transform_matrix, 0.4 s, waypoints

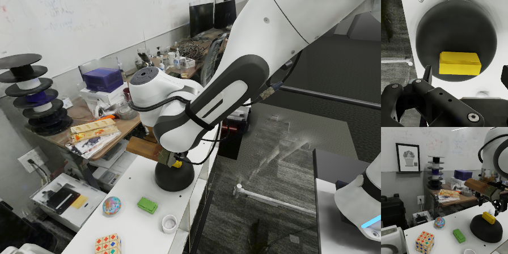R 616 108 131, 1 -20 -98, 100 4 0, 88. Camera 356 477 633, 33 -70 -63, -90 -43 0
matrix: -0.036 0.999 0.011 0.616 0.980 0.038 -0.195 0.108 -0.196 0.004 -0.981 0.131; gripper: 0.088

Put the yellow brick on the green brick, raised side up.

matrix: -0.003 1.000 -0.006 0.613 0.727 -0.002 -0.686 0.116 -0.686 -0.006 -0.727 0.119; gripper: 0.087
